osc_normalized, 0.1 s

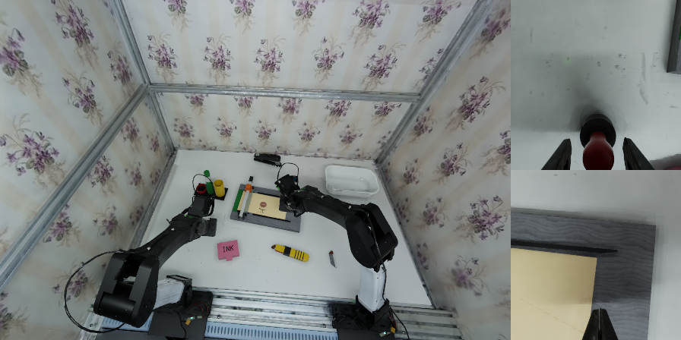R 392 -66 61, 47 -2 -88, -5 -100 0, 0. L 265 273 52, 42 0 -91, 1 -100 0, 46. Camera -127 58 889, 65 4 -76, 7 -100 1

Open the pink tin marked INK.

[0.000, 0.000, 0.000, 0.000, 0.000, 0.000, 1.00, 0.000, -0.002, 0.045, 0.000, 0.000, 0.000, 0.03]
